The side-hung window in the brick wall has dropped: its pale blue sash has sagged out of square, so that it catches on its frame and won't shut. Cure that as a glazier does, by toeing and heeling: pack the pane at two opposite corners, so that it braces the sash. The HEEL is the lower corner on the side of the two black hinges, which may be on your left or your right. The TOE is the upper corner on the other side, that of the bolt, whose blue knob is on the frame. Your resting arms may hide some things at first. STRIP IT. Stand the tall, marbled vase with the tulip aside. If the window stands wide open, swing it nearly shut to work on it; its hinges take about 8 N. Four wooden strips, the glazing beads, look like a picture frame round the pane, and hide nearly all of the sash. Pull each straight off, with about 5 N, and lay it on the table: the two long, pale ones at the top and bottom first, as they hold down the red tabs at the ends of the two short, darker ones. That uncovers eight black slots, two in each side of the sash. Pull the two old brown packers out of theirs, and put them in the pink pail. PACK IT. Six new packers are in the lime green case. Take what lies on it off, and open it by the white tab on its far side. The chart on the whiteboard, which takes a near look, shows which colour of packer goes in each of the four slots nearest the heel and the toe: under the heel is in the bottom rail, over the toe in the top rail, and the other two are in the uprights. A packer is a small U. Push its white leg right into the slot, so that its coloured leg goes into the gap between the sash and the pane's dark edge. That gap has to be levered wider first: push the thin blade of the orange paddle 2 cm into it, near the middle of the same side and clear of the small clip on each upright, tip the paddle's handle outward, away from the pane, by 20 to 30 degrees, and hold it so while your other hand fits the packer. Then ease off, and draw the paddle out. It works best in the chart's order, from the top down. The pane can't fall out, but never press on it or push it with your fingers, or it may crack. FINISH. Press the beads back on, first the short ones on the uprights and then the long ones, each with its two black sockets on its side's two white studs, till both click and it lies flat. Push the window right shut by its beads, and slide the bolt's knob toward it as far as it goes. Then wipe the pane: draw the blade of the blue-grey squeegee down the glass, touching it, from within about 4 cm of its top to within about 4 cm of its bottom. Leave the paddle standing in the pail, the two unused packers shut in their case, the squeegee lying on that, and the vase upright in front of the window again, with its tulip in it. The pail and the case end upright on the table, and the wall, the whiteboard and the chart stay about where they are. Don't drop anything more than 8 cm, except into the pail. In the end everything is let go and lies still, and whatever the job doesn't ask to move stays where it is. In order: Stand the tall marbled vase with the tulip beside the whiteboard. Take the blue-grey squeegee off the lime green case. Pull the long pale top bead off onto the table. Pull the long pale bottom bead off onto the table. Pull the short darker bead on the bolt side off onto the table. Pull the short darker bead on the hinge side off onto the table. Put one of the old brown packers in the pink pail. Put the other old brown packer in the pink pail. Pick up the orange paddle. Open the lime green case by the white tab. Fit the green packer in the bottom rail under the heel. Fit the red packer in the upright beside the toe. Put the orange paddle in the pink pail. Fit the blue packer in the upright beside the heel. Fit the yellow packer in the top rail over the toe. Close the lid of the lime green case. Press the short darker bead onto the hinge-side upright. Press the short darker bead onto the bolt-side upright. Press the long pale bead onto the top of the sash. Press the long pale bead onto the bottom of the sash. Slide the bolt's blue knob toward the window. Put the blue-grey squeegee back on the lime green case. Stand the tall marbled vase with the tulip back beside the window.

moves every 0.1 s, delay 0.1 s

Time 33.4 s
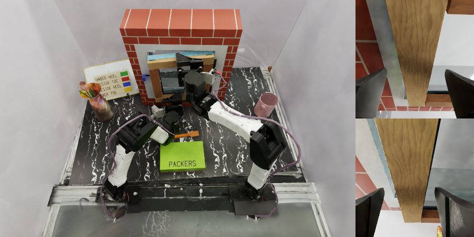C559 R504649410495500600506600500079 L500708409495500600495400499089

R508502496499500499460 L504498498500500500460
R507501496499500499460 L504498498500500500460
R504501497499500499460 L503498498500500500460
R502502498499500499461 L502498500501499500460
R502501499499500499461 L500500501500499500462
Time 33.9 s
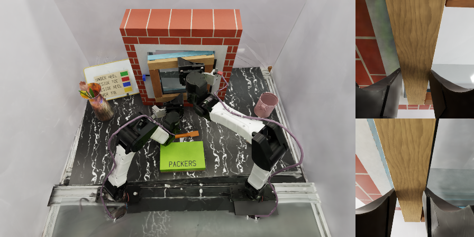C559 R505649409495501600505600500039 L501708408495500600495400500039

R502502499499500499461 L500500501501500500462
R502502499 L500499501501500500462
R502502496 L501500498
R502502493 L501500494
R502502489 L501500490
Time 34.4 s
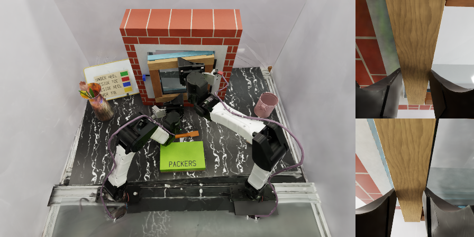C559 R505649409493501600505600500039 L501708408495500600496400500039

R502502487 L501500486
R502502486499503499490 L501501481
R500501486 L502501478
R497501486 L500500480
R494501489 L498497487
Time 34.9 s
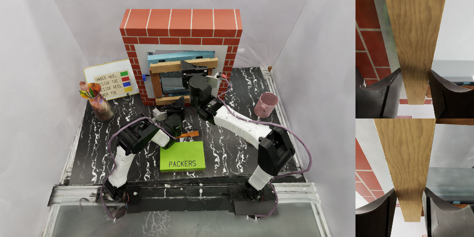C559 R508650403496503600506600498039 L503710403496501600498400501039

R493500491 L495492490502499497490
R494499492 L495490491502499496490
R493499491 L496492489502499497490
R493498489 L497493488502500497490
R493497489 L497494488502500496490
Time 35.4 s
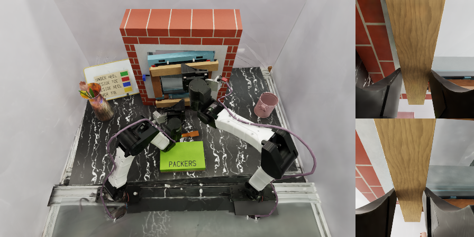C559 R509650400496503600507600497039 L503710399495501600498400501039

R493498492 L496494491502500496490
R493498495 L496492494502499496490
R492499498 L496491497502499496490
R492499499 L496492497502499496490
R492499499 L497493497502500496490
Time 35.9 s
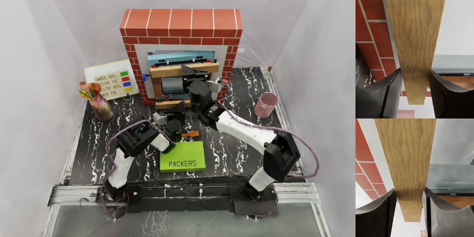C559 R509650398497503600507600497039 L503710398495501600498400501039

R492499499 L497495497502500497490
R492499499 L497495498502500497490
R494499500 L498495499502500497490
R496499502 L499496499
R498499503 L500498499
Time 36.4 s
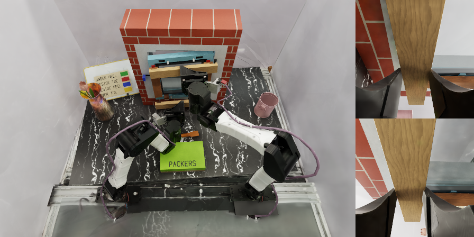C559 R507650397496503600507600498039 L502709397495500600497400499039

R498500503
R498500503
R498501502
hold
R500497501
